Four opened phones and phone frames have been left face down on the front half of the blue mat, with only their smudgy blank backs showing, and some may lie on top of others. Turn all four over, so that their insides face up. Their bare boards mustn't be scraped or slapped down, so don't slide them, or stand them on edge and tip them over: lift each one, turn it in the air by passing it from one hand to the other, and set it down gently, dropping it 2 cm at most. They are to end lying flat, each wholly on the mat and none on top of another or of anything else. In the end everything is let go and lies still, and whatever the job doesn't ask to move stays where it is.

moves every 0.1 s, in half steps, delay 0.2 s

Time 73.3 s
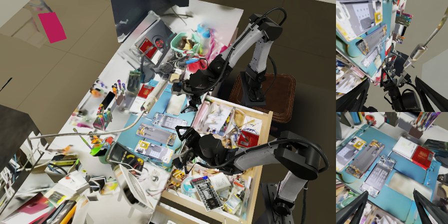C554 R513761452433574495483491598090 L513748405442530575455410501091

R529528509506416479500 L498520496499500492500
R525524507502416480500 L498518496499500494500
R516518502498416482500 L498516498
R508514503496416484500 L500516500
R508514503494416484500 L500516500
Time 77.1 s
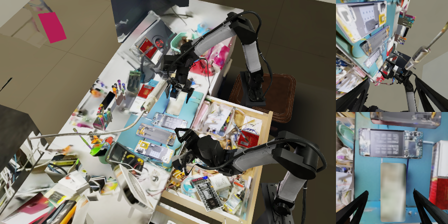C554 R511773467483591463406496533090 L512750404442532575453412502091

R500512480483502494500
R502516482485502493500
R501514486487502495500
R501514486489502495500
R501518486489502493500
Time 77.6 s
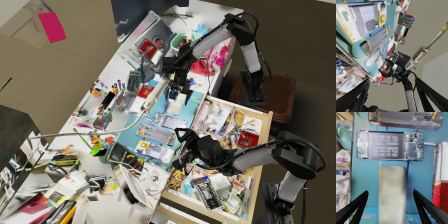C554 R510775466483590461406497534090 L512750404442532575453412502091

R503516488489502495500
R501516486489502495500
R499514486490500497500
R503516488489500495500
R503518488489500495500
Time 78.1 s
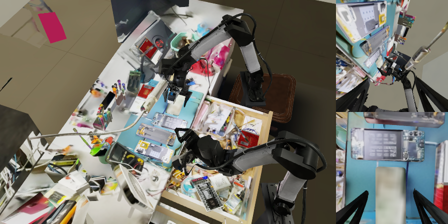C554 R509778466483590461406497534090 L512750404442532575453412502091

R501516486489500495500
R501516486489500495500
R505516487489500495500
R505514487489500495500
R500500500500500500500
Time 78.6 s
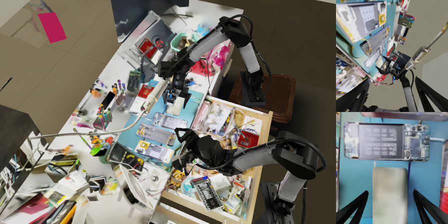C554 R508781466484591461406499534090 L512750404442532575453412502091

hold
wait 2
R500500500500500500469
R500500500500500500469
R502500498498500500485
R500500498498500500492
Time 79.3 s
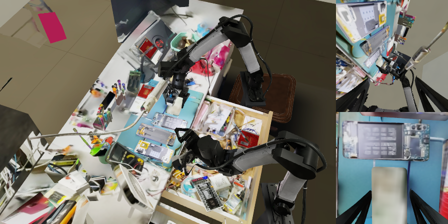C554 R508781466484591461406498534071 L512750404442532575453412502091

R500500498498500500492
R500500498498500500492
R496480496497500506490
R490460497497500510490
R500450498497500510490
R508440499497500512490
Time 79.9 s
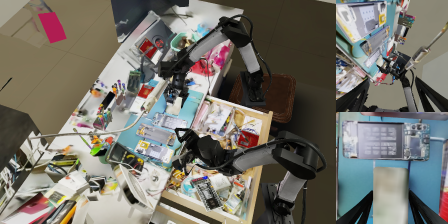C554 R508781466484591461406498534068 L512750404442532575453412502091

R527426491493504507490
R551426485490510497490
R573430470482522484490
R582430457473532475490
R582430441465540469490
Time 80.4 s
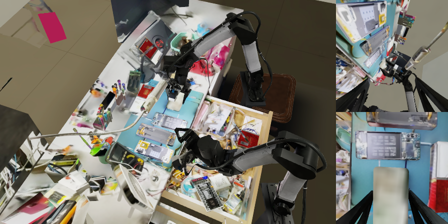C554 R511773467481591462407496537068 L512750404442532575453412502091

R578430434456546466490
R570438435448548465490
R566446437444548462490
R554454440442546464490
R546456439440546464490
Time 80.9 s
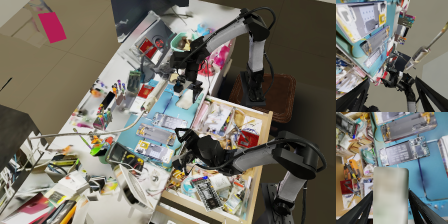C554 R523763459485586451421519558068 L512750404442532575453412502091

R540456442438544464490
R538458444436544462490
R535460446436540462490
R533464450436538460490
R532466455440534460490
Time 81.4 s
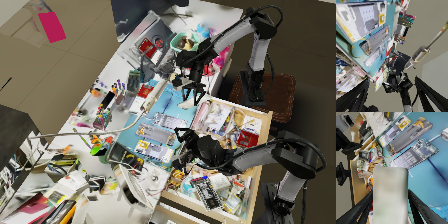C554 R525759451477570432444548568068 L512750404442532575453412502091

R534470458441530458490
R530472461446526459490
R529474465450524459490
R525476467452522459490
R523478469454520461490
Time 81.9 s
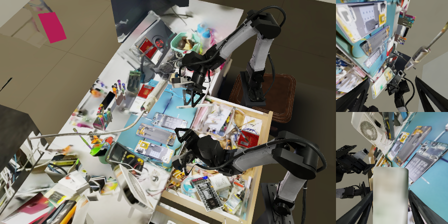C554 R524756445465549420468574559068 L512750404442532575453412502091

R519482470454520459490
R515490470455520454490
R509500471455522450490
R501510472454524444490
R493512473452526441490 L510492519498504504500
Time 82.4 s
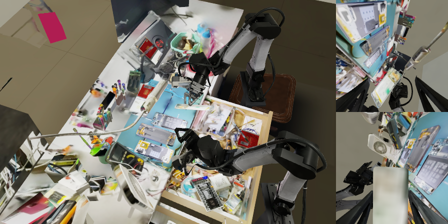C554 R521749439456529415484591539068 L512750404442532575453412502091

R489510473451530439490 L520484536497508510500
R491508475451530439490 L530472555494514519500
R492506479454532442490 L539460570491520527500
R496504482458530448490 L534456573493516527500
R501506486463528454490 L523454572494510525500
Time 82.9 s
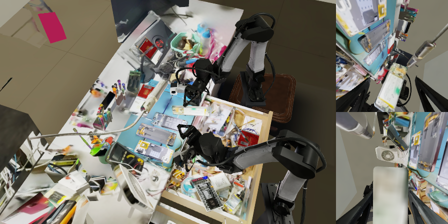C554 R517746433448515416512599510068 L516750410446532578455411506091

R504508496474520466490 L509458547498504520500
R504512504486514477490 L498468522499498514500
R505516508494508484490 L492478505499496510500
R508512503497504490490 L494480505499498510500
R512512501497500494490 L497480506499498510500
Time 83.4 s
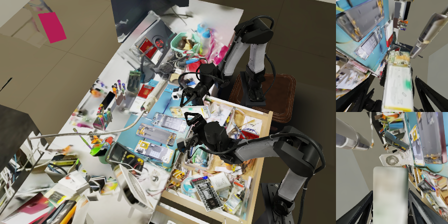C554 R516745430440511421530595490068 L521747420450530581462408511091

R514512499 L497480506501498508500
R514512499 L497478506501500508500
R514512499 L499480506501500508500
R514512499 L499478506501500508500
R514512499 L497478506501500508500
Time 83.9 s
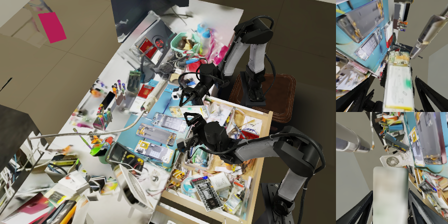C554 R515745431438511422531594489068 L521747419449530581463408511091

R514512499 L497478506501500508500
R514512499 L497478506501500508500
R514512499 L497478506501500508500
R512510499 L497478506501498508500
R508506499 L499482506501500508500
R506502499 L501482506501500506500
L501482506501500506500
L501482506501500506500
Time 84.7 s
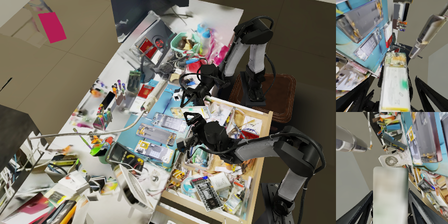C554 R517746431439512422533594489068 L520746420449530581463408511091

L501482506501500506500
L501482506501500506500
L498484504501500506500
L498486502
L500488500
L500490500
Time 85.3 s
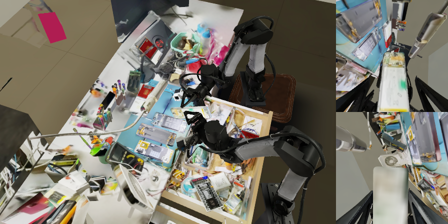C554 R517747431439512422533594489068 L520746420449529581465407511091

L500490500
L505490508
R500498500 L510492515
L514490521502500504500
L516488522
L516488522502500504500
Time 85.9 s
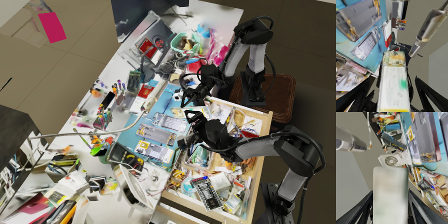C554 R517747431439512422533594489068 L521746422449529581465407512091

L517488524
L514488521
L512486517506498501500
L503486510506496501500
L500490502504496502500
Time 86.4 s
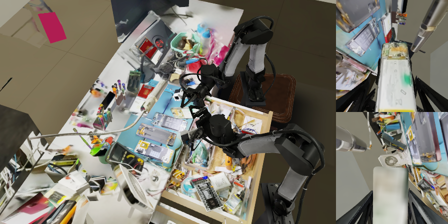C554 R517747431439512422533594489068 L526745427450529582467406513091

L498494500504496500468
L498492500504498500468
L500494500504498500485
L500496500504498498491
L500496500504498498491
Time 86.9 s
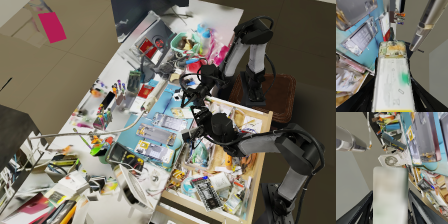C554 R517747431439512422533594489068 L526744428449528581469406512069

L500496500504498498491
L500496500
L500496500
L500496500
L500496500
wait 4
R498498500500500500524
R498498500500500500524
R498500500500500500515
L502504498494504505490
L504504498494504505490
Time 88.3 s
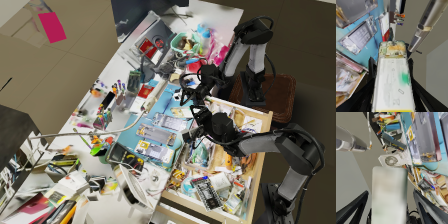C554 R517747431439512422533594488090 L525743428448526581466406508069

L502504498494504505490
R506492519500502502500 L502504498494504505490
R514480539501502506500 L502504498494504505490
R523454550499502514500 L502504498495504507490
R526430556500502524500 L502504498495504507490
R528412553501500532500 L502504498494502505490
R530404553504500536500 L502504498494502505490
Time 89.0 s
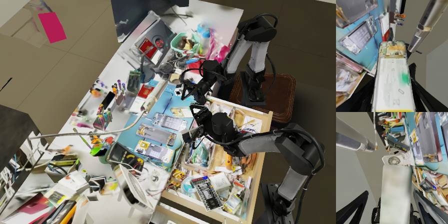C554 R518741436437507423528595486090 L525743428448526581466406508069

R529404551504502536500 L496508498485504510490
R529404551504502536500 L492514499475508515490
R529408549504502536500 L486516516464512524490
R527408549506502536500 L477506533457514533490
R525404548506500536500 L474514545450516539490
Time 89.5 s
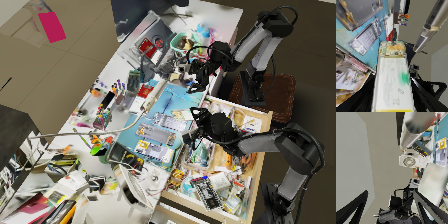C554 R522718448434488426502598483090 L526747428449533579466408517069

R523394548504500540500 L477532551442518540490
R523390544504500540500 L475544551436518541490
R524392542504500538500 L471542551436518543490
R522404536501500532500 L469536549436518545490
R519416532501498526500 L469536547436518545490
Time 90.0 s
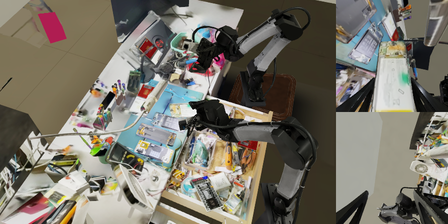C554 R526698459436472429477596484090 L524751437450549571485414549069

R512448517501498514500 L468540545434516543490
R507472507501496506500 L468542545434516543490
R506484501 L466542546432516543490
R502488502 L466542544432516541490
R500488502 L466544542432516541490
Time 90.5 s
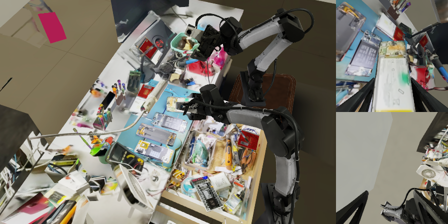C554 R529687464440464428464592484090 L521757448446563556510439578069

R500490502 L466544540432516541490
R500490502 L466550542436516539490
R500488502 L464554542437514537490
R500488502 L465558536449510529490
R500488502 L467560532460506522490
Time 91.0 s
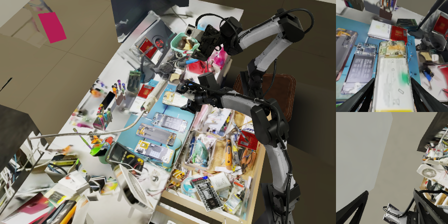C554 R529687464441464428464592483090 L517764460436567538529476593069

R500488502 L475544513473504515490
R500490502 L482530502481502508490
R500490502 L487516495486502505490
R498494502 L490512497490500505490
R498494502 L491518495490500503490
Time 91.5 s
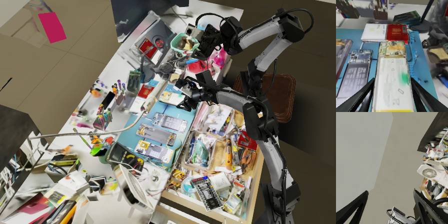C554 R529686464441464428464592483090 L513771465431566530535494594069

R498496502 L493520495490500503490
R498496502 L494520497490500503490
R498496502 L494520497490500503490
R498496502 L494520497490500503490
R498496502 L494520497490502503490
R498496502 L494520497490502503490
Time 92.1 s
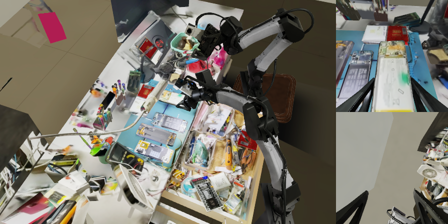C554 R530686464441464428464592484090 L513770465431566529534495594069

R498496502 L494520497490502503490
L494520497492500501490
L494520497492500501490
L494520497492500501490
L494520497492500501490
L494520497492500501490
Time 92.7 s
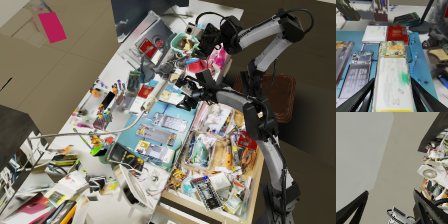C554 R530685464441463428463591484090 L513770465431566529535495594069

L494520497492500501490
L496520496492500501490
L497516494492500501490
L498508496
hold
hold
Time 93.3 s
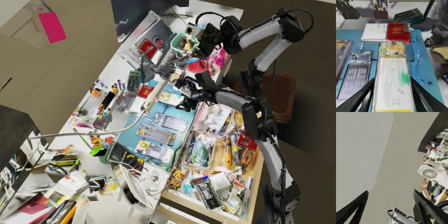C554 R529685464441463428463591484090 L513773465431567527535498594069

hold
hold
hold
L496510498
L494514499
L494514497498498502490
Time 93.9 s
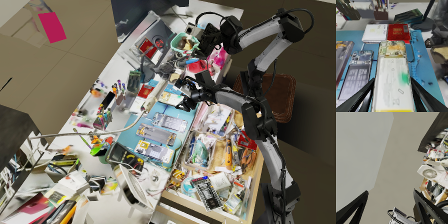C554 R529685464441463428463591484090 L512773465430566527535499594069

L494514501
L494512503
L494510503
L494510503
L494510503
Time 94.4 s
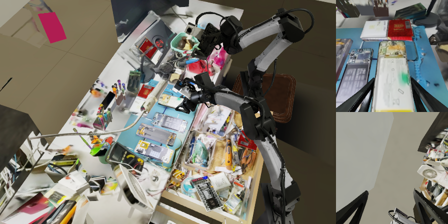C554 R529685464441463428463591484090 L512776464430567525534501594069

L496512502
L496516502
L496518502
L496514502
L496514502
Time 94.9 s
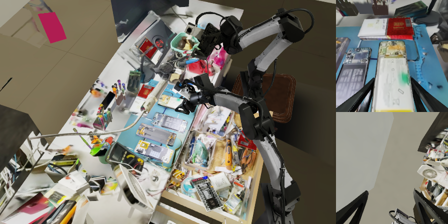C554 R529685464441463428463591484090 L512779465430567525534501594069

L496514502
L496512502
L498514500500500500490
L498516498
L498516498500500498490
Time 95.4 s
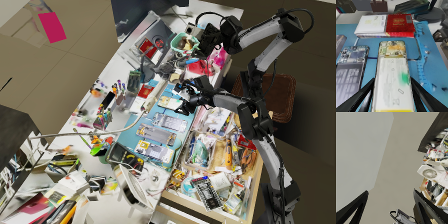C554 R529685464441463428463591484090 L511782465430567525534501594069

L500522496
L502526496498500496490
L504532496
L504538496496500496490
L500500500500500500490
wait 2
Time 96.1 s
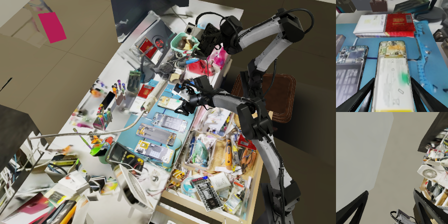C554 R529685464441463428463592484090 L511782466430566525534501594069

hold
L500502498500500500516
L500502500500500500516
L500502500500500500511
hold
L502504500
